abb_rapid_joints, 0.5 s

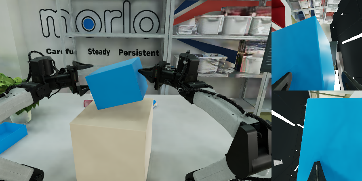R joints 22 55 65 -1 -42 88, 230 -94 463, 43 90 12, 19 4 -98, 0. L joints -17 53 61 -5 41 -86, 253 118 431, 54 -84 4, -10 -2 99, 86. Camera -493 -81 638, 94 1 -34, 2 -100 1
T_ROB_R: MoveAbsJ [22.0,54.7,64.5,-0.7,-42.1,87.6], vmax, fine, tool0;
T_ROB_R: g_MoveTo 0.0;
T_ROB_L: MoveAbsJ [-16.8,53.5,61.4,-5.1,40.8,-86.3], vmax, fine, tool0;
T_ROB_L: g_MoveTo 86.4;

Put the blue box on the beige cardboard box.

T_ROB_R: MoveAbsJ [30.3,42.7,50.9,-3.2,-34.5,87.1], vmax, fine, tool0;
T_ROB_L: MoveAbsJ [-25.9,41.7,50.1,-4.3,38.0,-87.0], vmax, fine, tool0;
T_ROB_L: g_MoveTo 85.7;
